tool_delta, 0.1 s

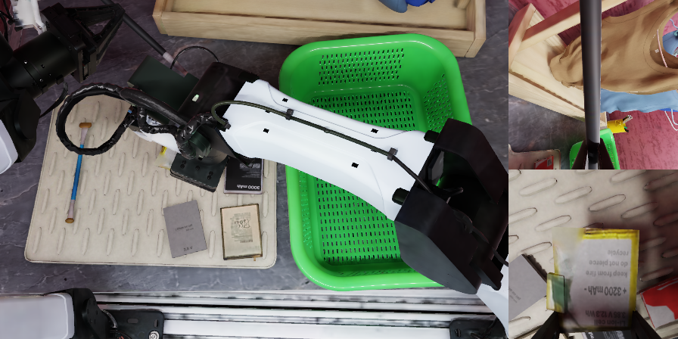R -130 638 251, -24 96 13, 36 -3 93, 61. L -235 496 412, 64 19 74, 40 -91 -11, 10. Camera 705, -8 94 34, 100 8 0

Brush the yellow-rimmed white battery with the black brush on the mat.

R496497539505498494489 L500499501500499499490
